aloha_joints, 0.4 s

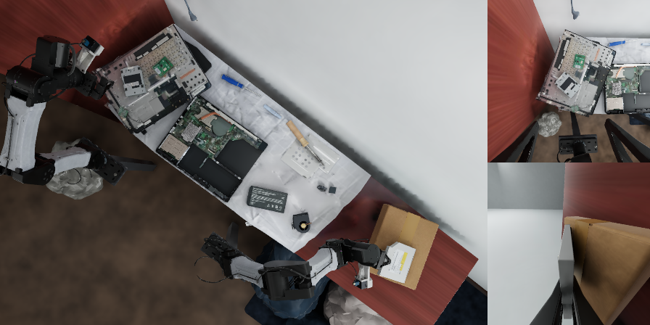R joints -45 119 68 26 27 101, 337 -754 105, 25 -89 -38, -11 36 -92, 12. L joints 14 77 97 -85 6 12, 271 356 303, 44 0 -90, 0 -100 0, 95. Camera 282 -170 1265, 3 2 -100, 59 -81 0
[0.239, 1.349, 1.696, -1.482, 0.112, 0.214, 1.00, -0.786, 2.076, 1.186, 0.455, 0.472, 1.764, 0.13]

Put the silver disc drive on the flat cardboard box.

[0.239, 1.349, 1.696, -1.482, 0.112, 0.214, 1.00, -0.794, 2.145, 1.226, 0.497, 0.476, 1.766, 0.27]
